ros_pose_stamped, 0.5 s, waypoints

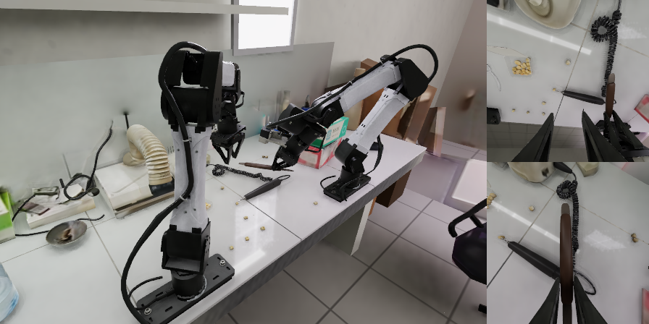R 171 -126 79, 52 23 -82, 50 -87 7, 18. L 223 22 138, -2 -9 -100, 30 -95 8, 38. Camera -350 476 519, 66 -58 -48, -65 -76 2
right_pose: {position: {x: 0.1711, y: -0.1257, z: 0.0794}, orientation: {x: -0.919, y: -0.255, z: -0.298, w: 0.044}}
right_gripper: {position: 0.0176}
left_pose: {position: {x: 0.2232, y: 0.0223, z: 0.1382}, orientation: {x: 0.988, y: 0.150, z: -0.016, w: 0.045}}
left_gripper: {position: 0.0375}

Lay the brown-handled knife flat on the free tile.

right_pose: {position: {x: 0.1751, y: -0.0837, z: 0.0993}, orientation: {x: -0.917, y: -0.226, z: -0.323, w: 0.053}}
right_gripper: {position: 0.0030}
left_pose: {position: {x: 0.2475, y: -0.0070, z: 0.1392}, orientation: {x: 0.974, y: 0.213, z: -0.039, w: 0.061}}
left_gripper: {position: 0.0379}
